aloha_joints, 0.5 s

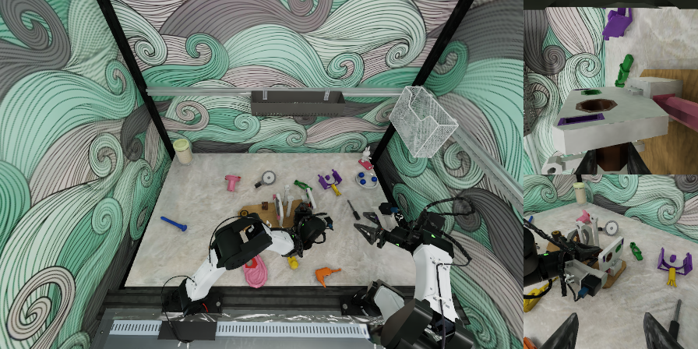R joints -35 53 38 -50 -66 -63, 230 -277 194, 66 66 -36, 71 -71 0, 59. L joints -64 127 69 31 -55 64, 348 -98 86, 96 -11 -25, -26 -4 -97, 28. Camera -132 66 861, 65 1 -76, 1 -100 0
[-1.118, 2.210, 1.210, 0.545, -0.955, 1.121, 0.29, -0.618, 0.929, 0.657, -0.866, -1.159, -1.100, 0.62]

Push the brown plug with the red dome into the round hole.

[-1.118, 2.206, 1.201, 0.549, -0.971, 1.119, 0.00, -0.618, 0.929, 0.657, -0.866, -1.159, -1.100, 0.63]
